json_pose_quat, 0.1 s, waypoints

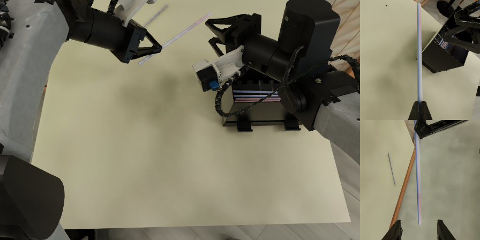R 448 -47 259, 71 63 -32, 21 24 95, 41. L 431 69 241, 18 -74 -65, -78 -51 37, 5. Camera 101 44 654, 38 -4 -92, -5 -100 2
{"right": {"position": [0.448, -0.047, 0.259], "rotation": [0.250, 0.317, 0.747, 0.528], "gripper": 0.041}, "left": {"position": [0.431, 0.069, 0.241], "rotation": [0.333, 0.831, -0.366, 0.254], "gripper": 0.005}}

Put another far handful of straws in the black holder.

{"right": {"position": [0.448, -0.048, 0.256], "rotation": [0.249, 0.320, 0.750, 0.523], "gripper": 0.042}, "left": {"position": [0.432, 0.069, 0.241], "rotation": [0.327, 0.833, -0.368, 0.252], "gripper": 0.002}}
